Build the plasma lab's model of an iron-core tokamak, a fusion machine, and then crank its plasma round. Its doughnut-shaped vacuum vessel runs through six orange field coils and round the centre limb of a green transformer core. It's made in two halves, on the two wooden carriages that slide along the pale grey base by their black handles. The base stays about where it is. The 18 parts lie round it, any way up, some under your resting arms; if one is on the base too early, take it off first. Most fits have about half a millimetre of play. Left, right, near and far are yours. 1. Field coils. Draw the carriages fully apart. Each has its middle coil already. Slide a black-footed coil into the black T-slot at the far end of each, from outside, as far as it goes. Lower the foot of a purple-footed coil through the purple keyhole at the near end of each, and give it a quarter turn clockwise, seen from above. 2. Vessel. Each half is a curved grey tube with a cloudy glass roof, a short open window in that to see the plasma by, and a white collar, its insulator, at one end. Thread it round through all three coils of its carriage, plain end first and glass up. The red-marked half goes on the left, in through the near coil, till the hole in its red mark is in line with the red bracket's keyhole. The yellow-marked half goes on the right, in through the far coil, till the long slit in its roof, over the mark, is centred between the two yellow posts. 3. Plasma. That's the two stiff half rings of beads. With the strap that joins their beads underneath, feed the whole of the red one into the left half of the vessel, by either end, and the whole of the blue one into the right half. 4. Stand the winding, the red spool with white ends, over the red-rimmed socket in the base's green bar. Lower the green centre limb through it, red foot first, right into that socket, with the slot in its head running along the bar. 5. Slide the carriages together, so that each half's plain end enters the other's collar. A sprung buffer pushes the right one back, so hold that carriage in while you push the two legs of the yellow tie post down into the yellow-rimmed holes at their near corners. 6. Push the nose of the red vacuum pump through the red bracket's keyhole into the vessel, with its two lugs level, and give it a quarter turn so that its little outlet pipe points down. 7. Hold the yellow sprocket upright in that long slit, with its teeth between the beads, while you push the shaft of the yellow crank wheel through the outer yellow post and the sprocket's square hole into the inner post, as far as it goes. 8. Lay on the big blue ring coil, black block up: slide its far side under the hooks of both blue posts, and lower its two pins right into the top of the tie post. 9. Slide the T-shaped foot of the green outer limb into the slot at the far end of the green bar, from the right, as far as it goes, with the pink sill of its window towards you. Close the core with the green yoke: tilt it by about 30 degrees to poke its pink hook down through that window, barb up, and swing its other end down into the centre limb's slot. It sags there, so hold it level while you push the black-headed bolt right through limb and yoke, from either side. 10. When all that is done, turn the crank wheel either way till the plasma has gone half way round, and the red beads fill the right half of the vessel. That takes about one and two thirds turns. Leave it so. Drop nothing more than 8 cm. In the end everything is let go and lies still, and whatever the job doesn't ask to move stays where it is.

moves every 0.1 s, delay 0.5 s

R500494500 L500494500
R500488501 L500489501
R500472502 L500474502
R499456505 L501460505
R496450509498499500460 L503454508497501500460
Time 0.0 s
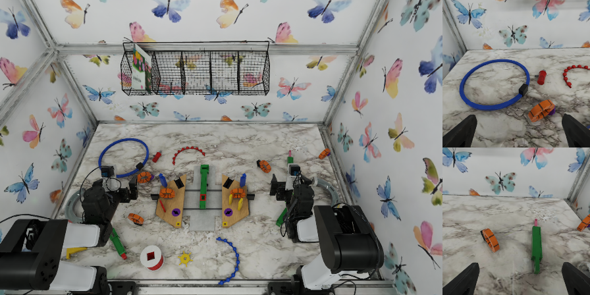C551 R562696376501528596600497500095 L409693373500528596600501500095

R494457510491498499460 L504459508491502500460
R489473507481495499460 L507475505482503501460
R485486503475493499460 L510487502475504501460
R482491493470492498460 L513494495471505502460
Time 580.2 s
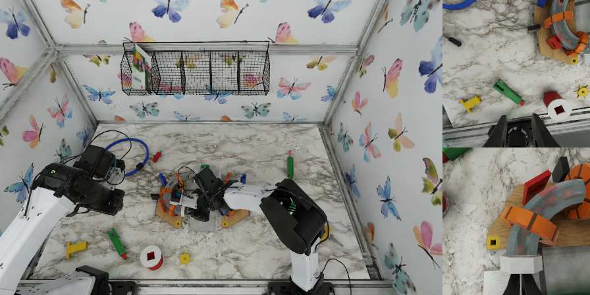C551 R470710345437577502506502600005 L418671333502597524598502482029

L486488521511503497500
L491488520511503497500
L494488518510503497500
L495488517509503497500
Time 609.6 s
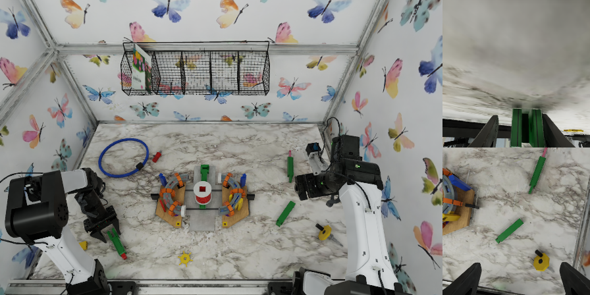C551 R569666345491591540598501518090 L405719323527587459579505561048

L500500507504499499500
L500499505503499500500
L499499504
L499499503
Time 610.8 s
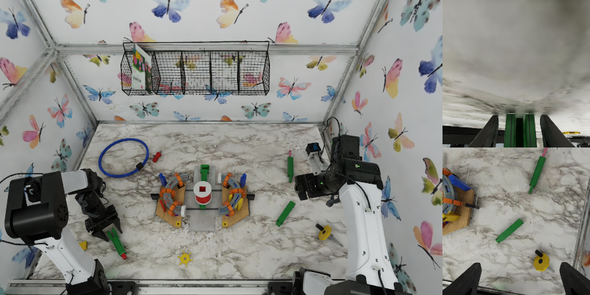C551 R569666345491591540598501518090 L406720325527589463579502562048

L500500499499500500475
L500500499499500500475
L500500499499500500475
hold
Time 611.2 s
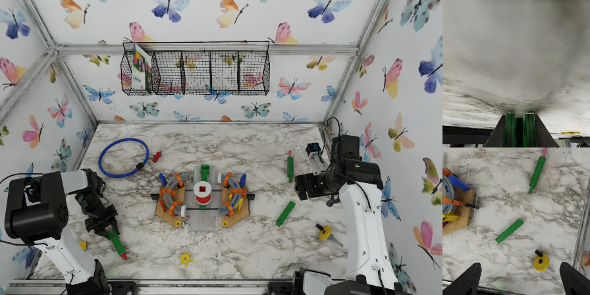C551 R569666345491591540598501518090 L406719325527589463579502562026

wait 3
R498502503501498501500 L500498499
R495505506501495502500 L500496499
R489512513501489504500 L500491499
R483520517501484505500 L500485499
R477525521502479507500 L500479504502502502490
R473526523504476508500 L499475508503504503490
R470524523507474509500 L499476517507507507490
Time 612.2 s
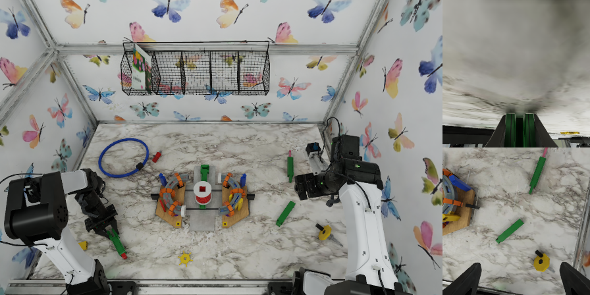C551 R569666346490591541598502519090 L406719325527589463579502562026

R468523522508473509500 L500478523509510511490
R467522520510473510500 L501479529512512514490
R466522518510473510500 L501478535514512516490
R465522515511474511500 L502477538516511516490
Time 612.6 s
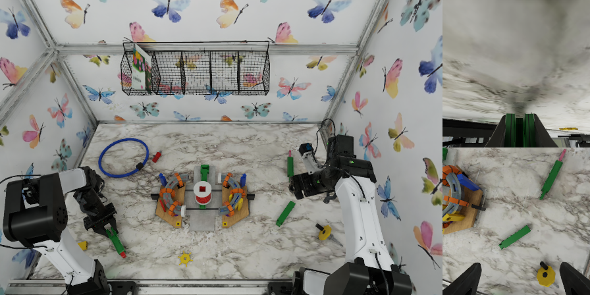C551 R565672350481591538595507531090 L405716326527589464579501562026

R466520512511474511500 L504475540517510516490
R474512508510480509500 L501482529514506512490
R475511506510481509500 L503479531515506511490
R474512504510481510500 L505477533517506511490
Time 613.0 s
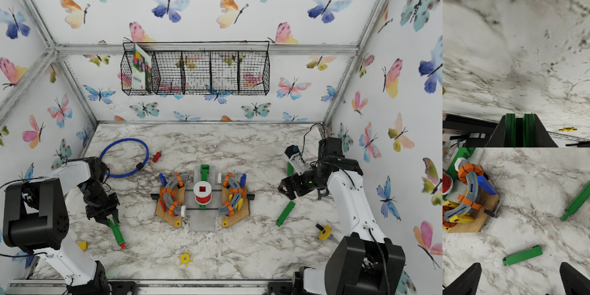C551 R556682357462586535582515555090 L407708335513595473586503551026

R475512502508483509500 L505477533517506510490
R475514499508483509500 L510473535519506510490
R474512498509482510500 L511470535520505510490
R476511497508484509500 L511471534520505509490
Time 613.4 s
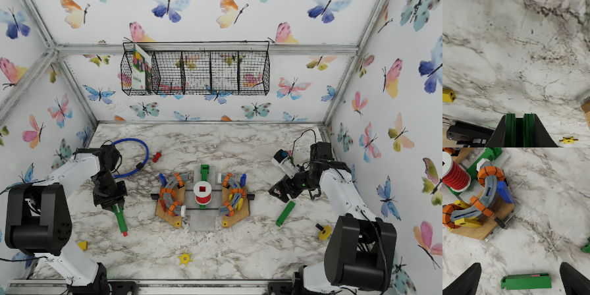C551 R550688360448579533569516571090 L410703344500599484590507543026

R476512496508483510500 L514467535521505508490
R476512494509483511500 L514464534522504507490
R477511493509484511500 L515464534522504507490
R476511490509485511500 L518461532523504506490
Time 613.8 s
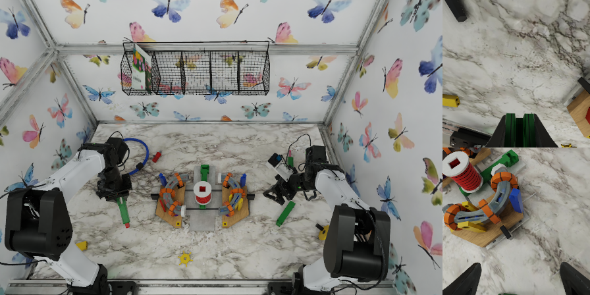C551 R544693361439573530558515580090 L413697350492600495592509538026

R476509490510485511500 L519458531524504505490
R477508490510485512500 L520457531524503504490
R479507489510486512500 L522454530525503503490
R480506488509486512500 L523453528526503502490
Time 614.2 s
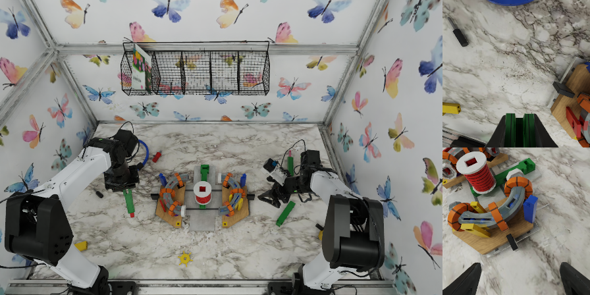C551 R539698361429566526544513589090 L418690357486598510594510533026

R481505487509487511500 L524453527526503502490
R483503488507489510500 L529457526526503501490
R486502488506491509500 L535461527527504501490
R488501490504493507500 L534467526525503501490
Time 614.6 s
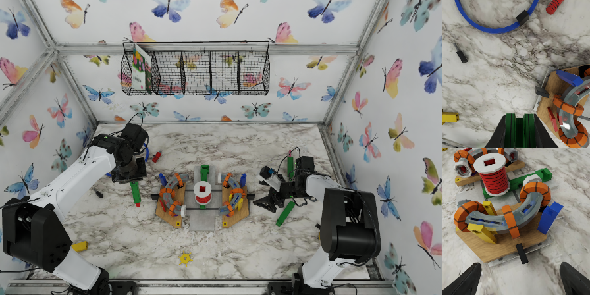C551 R533702360420556521531508595090 L426679363483594528596509528026

R491500491502495506500 L537474524524503501490
R493500492500496504500 L539480523524503501490
R494500492499497504500 L543485523524504501490
R495501492498497503500 L545491519524504500490
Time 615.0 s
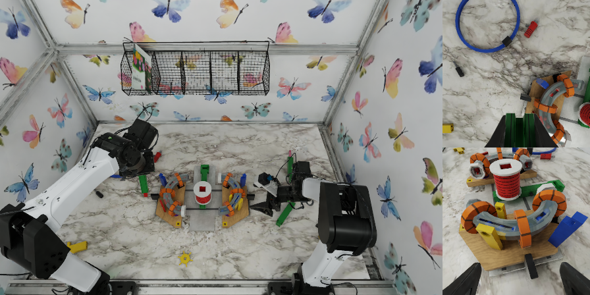C551 R529704358414549517521502598090 L435671366484588544597506523026

R495501492497498503500 L545496516522504500490
R496501492497498502500 L547497514522503499490
R497500494497499502500 L534494515519501498490
R498500496 L533493511519500497490
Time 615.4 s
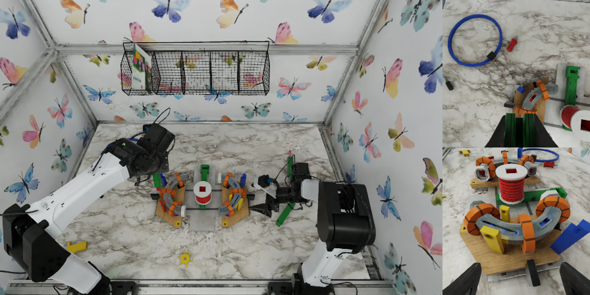C551 R528704358413546517518498598090 L448667368487580559599505515026

R499501498 L535492507519501497490
R500501498 L540493503520501496490
L535494503517501496490
L528494504515500496490
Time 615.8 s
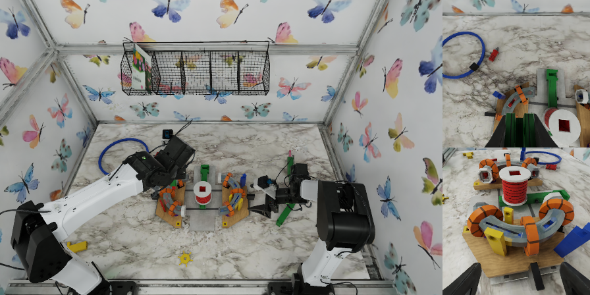C551 R527704357412544516517499599090 L460669368490572568600506508026

L523492505515499495490
L521493504514499495490
L520494503513499495490
L519494503511499495490
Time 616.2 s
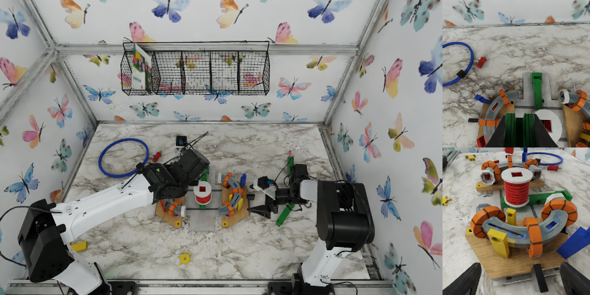C551 R527704356411544514516501599090 L472670365496564577600505502026

L513493506510497496490
L510495507509497496490
L509498506508497496490
L509500505508498496490
